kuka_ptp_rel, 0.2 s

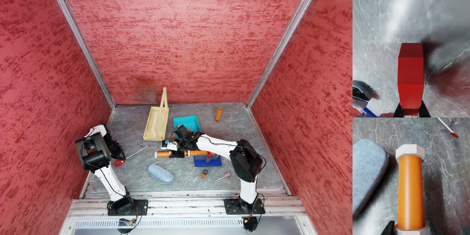R joints 46 111 79 -28 -27 -37, 268 84 84, -1 62 -78, 100 2 0, 36. L joints 27 116 80 -79 16 -97, 261 382 40, -26 -43 -86, 75 48 -46, 14. Camera -116 51 888, 64 0 -77, -1 -100 0

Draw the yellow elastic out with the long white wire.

R: GRIP(0.0)
L: PTP_REL {A1 0.12, A2 0.82, A3 -0.73, A4 1.39, A5 -0.04, A6 0.44}
L: GRIP(0.0)
